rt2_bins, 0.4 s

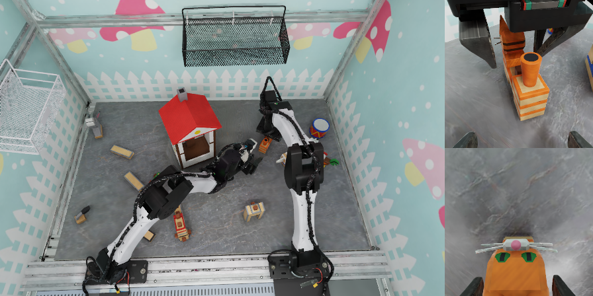R 509 -262 51, 23 -12 -96, -51 -86 -1, 60. L 432 -187 36, 65 -70 -30, -74 -68 0, 76. Camera -105 -27 986, 51 -3 -86, -3 -100 2

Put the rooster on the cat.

0 126 129 135 128 128 127 86 128 128 128 128 128 128 46
